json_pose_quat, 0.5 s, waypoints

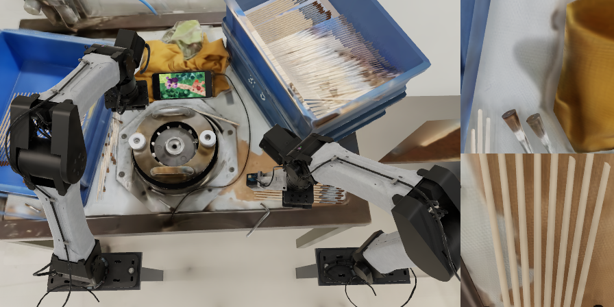R 179 -164 17, -1 -7 -100, 100 -8 -1, 67. L 413 252 22, 9 15 -99, 13 -98 -13, 36. Camera -28 0 877, 34 -1 -94, -2 -100 0
{"right": {"position": [0.179, -0.164, 0.017], "rotation": [0.020, 0.735, 0.677, -0.028], "gripper": 0.067}, "left": {"position": [0.413, 0.252, 0.022], "rotation": [0.071, -0.994, -0.063, -0.049], "gripper": 0.036}}

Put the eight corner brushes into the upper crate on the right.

{"right": {"position": [0.177, -0.164, 0.011], "rotation": [0.018, 0.735, 0.677, -0.026], "gripper": 0.066}, "left": {"position": [0.414, 0.248, 0.020], "rotation": [0.056, -0.995, -0.055, -0.057], "gripper": 0.035}}
